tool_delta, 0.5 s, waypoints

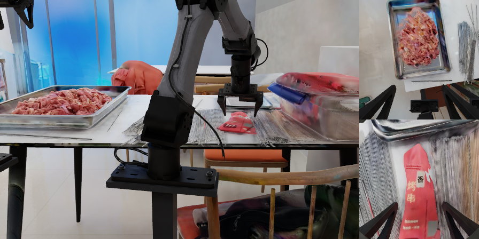R 196 229 946, 10 93 34, 97 -1 -25, 92. L -471 -43 898, 11 88 46, 98 -1 -20, 92. Camera 262, 0 26 97, 100 0 0

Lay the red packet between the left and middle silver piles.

R488498514502496501501 L500500500
